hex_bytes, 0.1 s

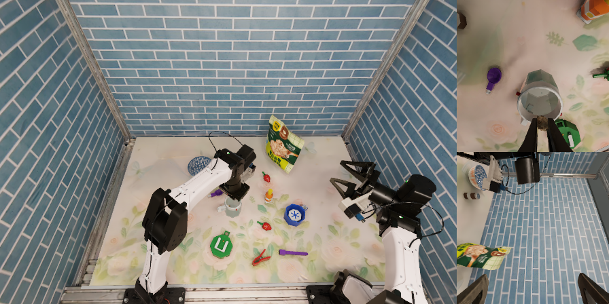R 341 583 396, -79 2 62, -3 -100 -2, 91. L 31 790 433, 9 99 9, 76 -1 -65, 12. Camera 916, 1 77 63, 100 -1 0

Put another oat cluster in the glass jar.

8008008008008008000007BF8028C48007D6802E3D
